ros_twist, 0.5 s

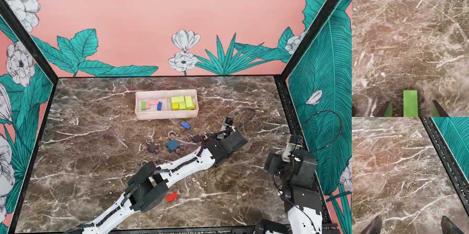R 257 -384 138, 71 -23 -67, -30 -95 0, 68. L 371 -202 35, 61 -21 -76, -34 -94 -2, 44. Camera -10 3 920, 49 -2 -87, -3 -100 0

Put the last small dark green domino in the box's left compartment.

right_twist: {linear: {x: 0.000, y: 0.000, z: 0.000}, angular: {x: 0.00, y: 0.00, z: 0.00}}
right_gripper: {position: 0.068}
left_twist: {linear: {x: 0.000, y: -0.002, z: -0.027}, angular: {x: 0.00, y: 0.00, z: 0.00}}
left_gripper: {position: 0.045}
